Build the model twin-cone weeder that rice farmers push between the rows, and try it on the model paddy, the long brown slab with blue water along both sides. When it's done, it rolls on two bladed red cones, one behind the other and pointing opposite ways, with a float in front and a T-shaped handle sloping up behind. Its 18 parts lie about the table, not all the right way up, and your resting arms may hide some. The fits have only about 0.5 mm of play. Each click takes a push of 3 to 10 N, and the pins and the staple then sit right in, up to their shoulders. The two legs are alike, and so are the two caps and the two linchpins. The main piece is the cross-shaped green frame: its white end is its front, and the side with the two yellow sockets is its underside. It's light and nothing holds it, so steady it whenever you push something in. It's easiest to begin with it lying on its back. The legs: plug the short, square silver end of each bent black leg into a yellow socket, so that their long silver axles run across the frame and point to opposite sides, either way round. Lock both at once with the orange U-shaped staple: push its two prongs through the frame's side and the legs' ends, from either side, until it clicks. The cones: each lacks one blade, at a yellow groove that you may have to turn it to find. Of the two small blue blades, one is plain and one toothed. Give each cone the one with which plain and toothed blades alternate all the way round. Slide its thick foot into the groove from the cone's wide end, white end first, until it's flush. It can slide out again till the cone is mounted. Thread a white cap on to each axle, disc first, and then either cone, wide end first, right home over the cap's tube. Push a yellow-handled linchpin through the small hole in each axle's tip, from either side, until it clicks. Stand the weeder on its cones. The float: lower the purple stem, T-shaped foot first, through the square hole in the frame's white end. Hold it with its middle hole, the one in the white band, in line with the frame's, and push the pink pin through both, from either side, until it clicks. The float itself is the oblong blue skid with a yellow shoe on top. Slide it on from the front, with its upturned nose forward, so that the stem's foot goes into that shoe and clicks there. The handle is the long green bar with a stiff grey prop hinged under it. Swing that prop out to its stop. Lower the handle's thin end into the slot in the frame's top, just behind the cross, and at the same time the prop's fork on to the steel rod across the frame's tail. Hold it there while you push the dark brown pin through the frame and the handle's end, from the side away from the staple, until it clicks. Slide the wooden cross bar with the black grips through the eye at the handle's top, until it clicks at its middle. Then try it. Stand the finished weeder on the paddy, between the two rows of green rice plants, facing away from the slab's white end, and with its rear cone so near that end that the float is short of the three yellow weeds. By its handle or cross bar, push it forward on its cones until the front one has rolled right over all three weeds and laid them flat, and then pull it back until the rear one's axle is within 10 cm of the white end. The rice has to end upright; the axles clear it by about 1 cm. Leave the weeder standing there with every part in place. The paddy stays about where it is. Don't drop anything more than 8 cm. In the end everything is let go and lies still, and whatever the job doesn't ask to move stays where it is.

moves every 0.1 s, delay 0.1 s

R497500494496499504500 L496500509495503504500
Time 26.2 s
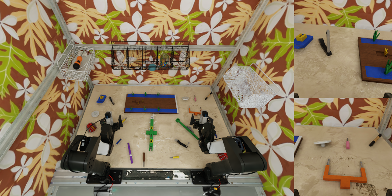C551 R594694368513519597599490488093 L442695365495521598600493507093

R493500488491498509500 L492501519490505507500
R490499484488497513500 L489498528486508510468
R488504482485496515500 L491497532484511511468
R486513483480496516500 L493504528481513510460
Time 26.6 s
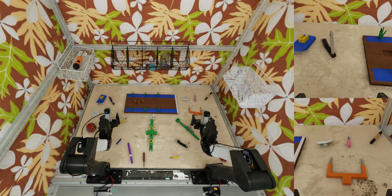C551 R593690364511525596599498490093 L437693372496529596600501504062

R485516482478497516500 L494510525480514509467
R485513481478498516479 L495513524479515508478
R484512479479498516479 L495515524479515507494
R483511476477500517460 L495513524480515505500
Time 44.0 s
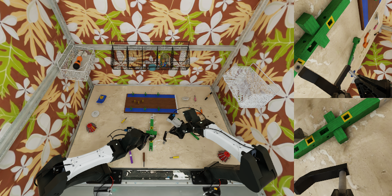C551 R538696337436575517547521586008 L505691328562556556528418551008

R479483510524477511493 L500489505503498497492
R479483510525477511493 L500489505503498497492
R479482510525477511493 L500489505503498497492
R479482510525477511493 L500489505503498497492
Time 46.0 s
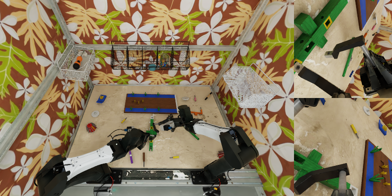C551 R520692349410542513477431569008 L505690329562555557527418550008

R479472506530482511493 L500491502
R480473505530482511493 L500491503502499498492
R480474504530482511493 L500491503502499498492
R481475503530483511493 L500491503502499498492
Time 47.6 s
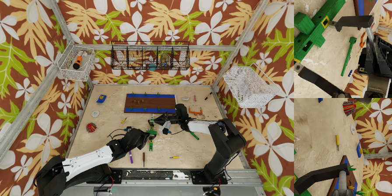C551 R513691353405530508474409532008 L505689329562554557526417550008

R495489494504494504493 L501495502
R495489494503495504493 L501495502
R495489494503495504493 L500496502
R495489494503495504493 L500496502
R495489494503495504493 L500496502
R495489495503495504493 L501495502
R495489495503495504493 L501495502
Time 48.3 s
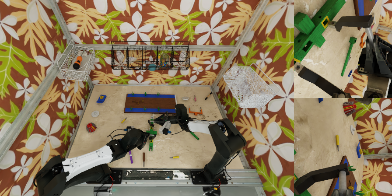C551 R513691353405529508474409531008 L505689329562554557526417550008

R496490495503495504493 L501496502
R497491496503496503493 L501496502
R497491496503496503493 L501495502
R497492497503496503493 L501496502
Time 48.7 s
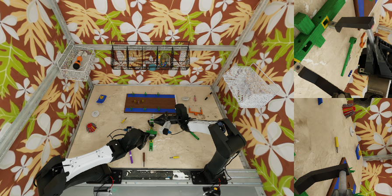C551 R513691352404529507475408531008 L505689329562554557526417550008

R497492497503496503493 L501496502
R497492497502496503493 L501496502
R497492497503497503493 L501496502
R497492497503497503493 L501496502
R497492497503497503493 L501496501
R497493497502497503493 L501496501
R497493497502497502493 L501496501
R497493497502497502493 L501496501
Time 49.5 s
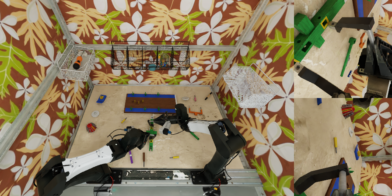C551 R512690353404528507475408530008 L505689329562553558526417549008

R497493497501497502493 L501496501
R496495496502496503493 L501496501
R496497495502495504493 L501497501
R496500495502495504493 L501496501
R496503495502496504493 L501496501
R497501495502496503493 L501497501
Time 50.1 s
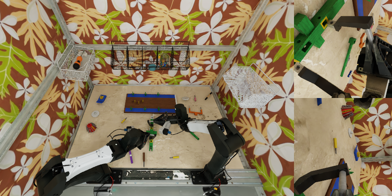C551 R512692353404527506476407529008 L505689329562553558525417549008

R497498495501497503493 L501497501
R497497496501497502493 L501496501
R498497496500497502493 L501497501
R498497496500497502493 L501497501
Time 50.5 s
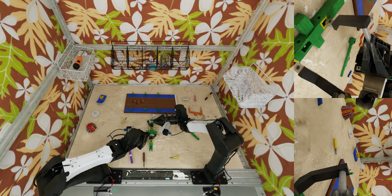C551 R512692353404526506476407528008 L505689329562553558525417549008

R498497496500497502493 L501497501
R498497496500497502493 L501497500
R498497496500497502493 L501497501
R498497496500497502493 L501497501
R498497497500498502493 L501497500
R498497497 L501497500
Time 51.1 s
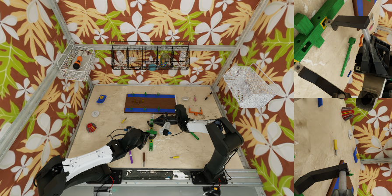C551 R512691352403525504477407527008 L505689329562553558525417549008

R499498498 L501497501
L501497501
L501497500
L501497500
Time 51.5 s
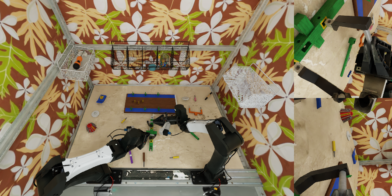C551 R511691352403525504477406527008 L505689329562553558525417549008

L501497500
L501497501
L501497501
L501497500
L500498500
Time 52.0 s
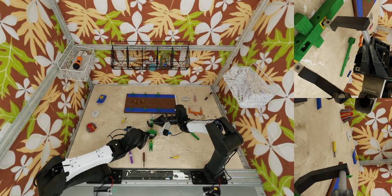C551 R511691351403525504477407527008 L505689329562553558525416549008

L500498500
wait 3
R501501500
R502502501
R502502501
R502501501
R502502502
R502502502
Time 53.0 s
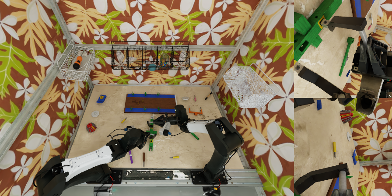C551 R511691351403524503478407527008 L505688329562552558525416549008

R502501502
R502502502
R502502502
R502501502
R502501502
R502501502
R502501502
R502501502
R502501502
R501501502
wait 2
R502500502
R503500503
R502500503
R502500503
R502500503
R502500503
R502500503
R501500503
R501500503
R501500502
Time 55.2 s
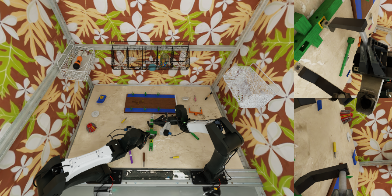C551 R512691351403524503478406527008 L505688329562553558525416549008

R501500502
R501500502
R501500503
R501500503
R500499502
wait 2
R499499502
R499499502
R499499502
R499499502
R499499502
R499498502
R499498502
R499498502
R499498502
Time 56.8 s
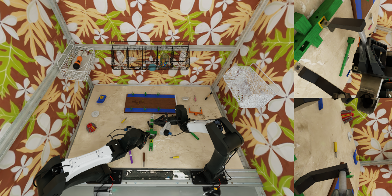C551 R512692351403525503477407528008 L505688329562553558525416549008

R499498502
R499500502
R499503502
R499505502
R499505501
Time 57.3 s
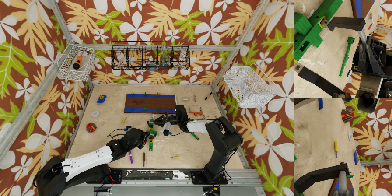C551 R512693352403525503477407528008 L505688329562553558525416549008

R500502501
hold
hold
hold
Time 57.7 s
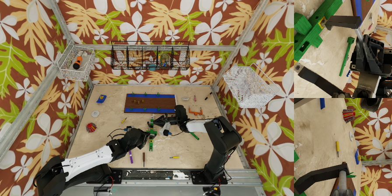C551 R512694352403525503477407528008 L505688329562553558525416549008

R500502501
R500505500
R500508500
R500509500
R501510499
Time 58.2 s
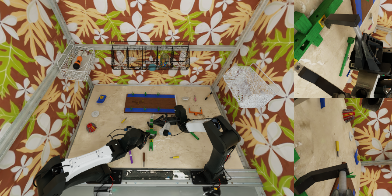C551 R512695352403524503477407527008 L505688329562553558525416549008

R501511498
R501512498
R502512498
R501512498
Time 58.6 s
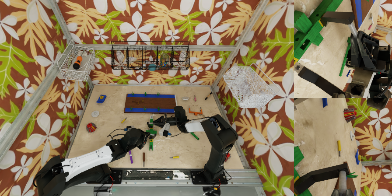C551 R511697352403524502478406526008 L505688329562553558525416549008

R502514498
R502516498
R503519498498502498493
R503522498497502497493
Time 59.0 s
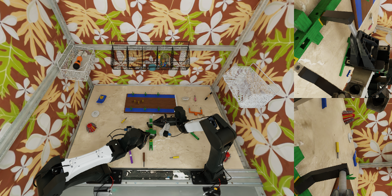C551 R511697352402521501480405524008 L505688329562553558525416549008

R503525499497503496493
R503527499496503496493
R500500500500500500493
R500500500500500500493
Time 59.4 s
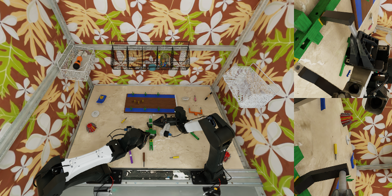C551 R511697352402518499482404522008 L505688329562553558525416549008

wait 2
L503501500500498502492
L506502500499495504492
L505503500499495504492
L504507500499494504492
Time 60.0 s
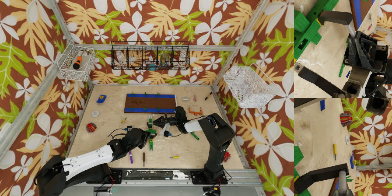C551 R511696352402518499482404522008 L507687329561553559526417549008

L500511501499493504492
L500510501499494504492
L499506501499495502492
L498502501499496501492
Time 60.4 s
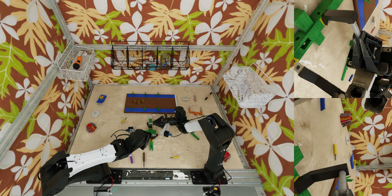C551 R511696352402518499482404522008 L507689329557555561526418550008

L498502501499497501492
L499503500
L499503500
L499504499
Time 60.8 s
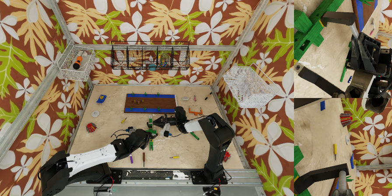C551 R511697352402519499482404522008 L507689330556555561526418551008

L499504499
L499504499
L499504499
L499504499
L499504499
L499503500
L500503499
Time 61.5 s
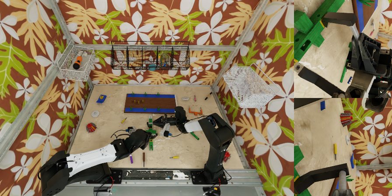C551 R511697352402519499481404522008 L507690330555556562526418551008

L500503499
L500503500
L500503500
L500503500
L499503500
L500503500
L500502500
L500502500
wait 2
L500502499
L500504499
L501507498
L500507499
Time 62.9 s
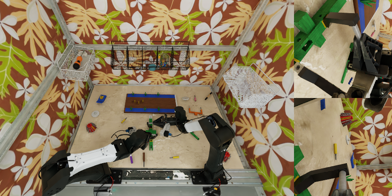C551 R511697352402519500481404522008 L507690330555557562526418552008

L500505499
L499504499
L499504499
L499504499
L499504499
L499504499
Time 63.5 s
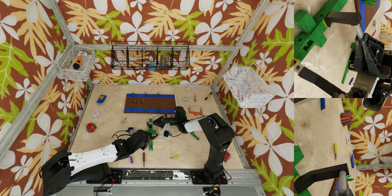C551 R511697352402519500481404522008 L507690329555556562526418552008

L499505499
L498505499
L498506499
L498506499
L498506499
L498506499
L498506499
L498506499
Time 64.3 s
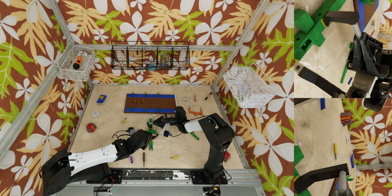C551 R511697352402519500481404522008 L508690330555556562525418551008

L498505499
L498504499
L499502500
hold
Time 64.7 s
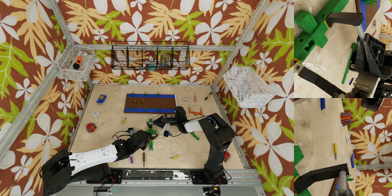C551 R511697352402519500481404522008 L507691329555556562526418552008

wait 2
L499503500
L499505501
L499507501
L499507501
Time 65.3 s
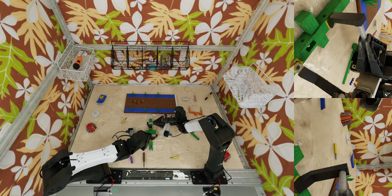C551 R511697352402519500481404522008 L507693329555556562526418552008

L500504500
L500503500
hold
hold
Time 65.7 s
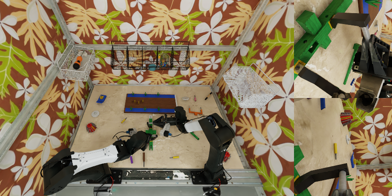C551 R511697352402519500481404522008 L507694329555556562526418552008

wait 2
L499503500
L499505500
L499507500
L500509500
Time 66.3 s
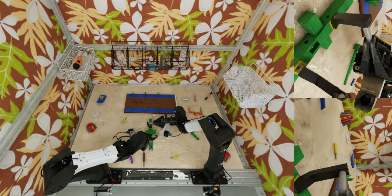C551 R511697352402519500481404522008 L507695329555556562526418551008

L500509500
L499510500
L499510500
L499512500
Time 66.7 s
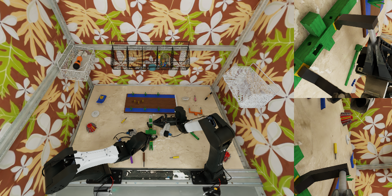C551 R511696352402519500481404522008 L507696329555555562525418551008

L499513500
L500500500500500500492
L500500500
hold
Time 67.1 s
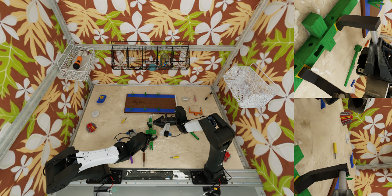C551 R512696353402519500481404521008 L507697329556554563524417550008

hold
R499501499499500500520
R499501500500501499520
R509499499500501499516 L500500500500500500520
R519493497 L500500500500500500520
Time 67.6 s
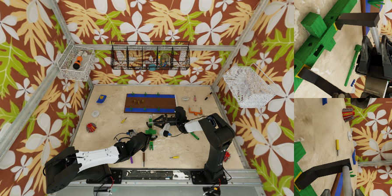C551 R512699353403522503479405524027 L507697329556554563524417551011

R530486495502497502500 L492493491500500500516
R540484494501496502500 L484485482
R538485493498497502500 L477482478501502502500
R532486492495499502500 L473489477500503506500
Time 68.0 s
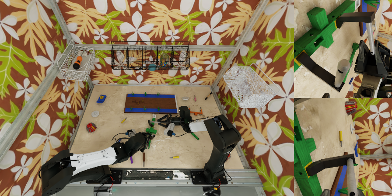C551 R524698356404525509478406525028 L505690326559550563521415548027

R524489491491502502500 L471507483500506514500
R520490494489506502500 L472517487502510520500
R519490497488509502500 L476519491504515522500
R519490502487512501500 L479518494505518523500
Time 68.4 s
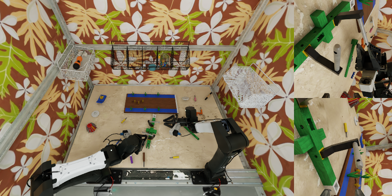C551 R532699354405529514478410537028 L498689323557555561533417544027

R519490505486514502500 L483517494506521522500
R519491507486515502500 L487515493506523521500
R520492507485516503500 L490511494507525519500
R520492508486517503500 L492508494507526518500
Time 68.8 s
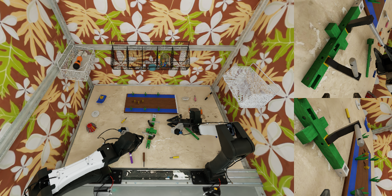C551 R538700356410534525483417553028 L492694323554563555556424533027

R520491508487518504515 L494505496507526516525
R519491508487518504515 L496503496507527515525
R519491509487518505508 L497501498508527513514
R519491510488519506500 L498500498508528512500
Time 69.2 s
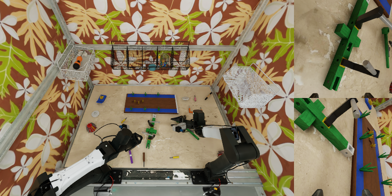C551 R546702358418541539496427568042 L488698324554570546574434514052

R520491510488519507500 L499500498509528511500
R520491509489519507500 L500498499509528510500
R520489511490520508500 L501498500509528509500
R519489510491520508500 L501498501509528508500
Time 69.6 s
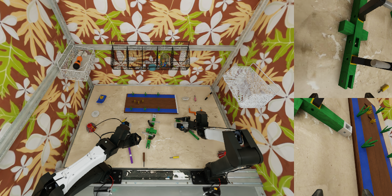C551 R552703360426545549510435576042 L486700325555574539581442496052

R519490510491520509500 L501498501509528506500
R520489511492520509500 L501498501509528505500
R520488512493521510500 L502498502510528504500
R520488512494521511500 L503497502510528503500
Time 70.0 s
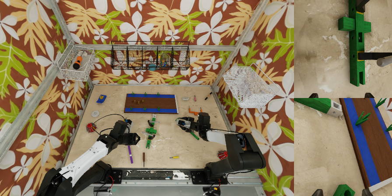C551 R559705362436550559529445578042 L484702327557576531582449474052

R519488512495521511500 L504497503510528502500
R520487514496521511500 L504496503510527501500
R520484515498522511500 L505496504511527499500
R520483516499522512500 L505497503511527498500
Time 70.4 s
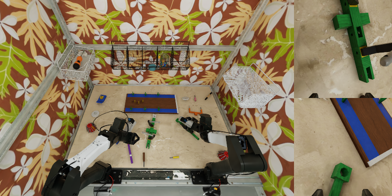C551 R566708363448555566549456575042 L484703329560577523576455453052

R520483516500522513500 L505497504511526497500
R520483517501522513500 L506496505512526497500
R520482517502523513500 L507495506513526496500
R520482517503523513500 L507496506513525495500
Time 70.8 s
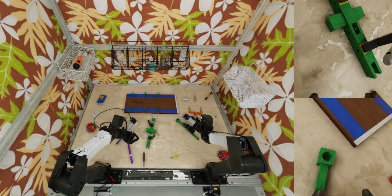C551 R573710365461557572568465564042 L483705331564575516564460434052

R520482517504523513500 L508496506513526493500
R521481518505523513500 L508497507514526492500
R521481518506523514500 L509496509515526491500
R521482518506523514500 L510495509516524490500
